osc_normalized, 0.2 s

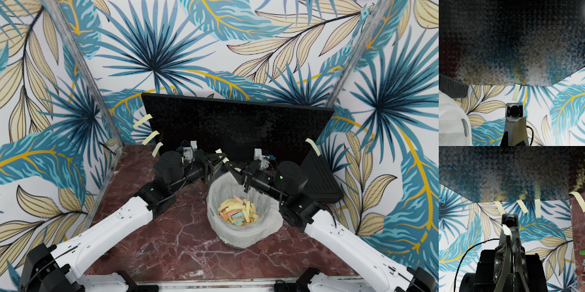R 296 -34 377, 57 82 -1, -2 0 -100, 1. L 328 -10 379, 58 -81 -2, -3 -5 100, 3. Camera -74 21 847, 69 -4 -72, -2 -100 3

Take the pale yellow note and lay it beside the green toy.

[0.002, -0.001, 0.001, 0.003, 0.004, -0.002, 1.00, -0.002, 0.002, -0.012, -0.008, 0.025, 0.001, 1.00]
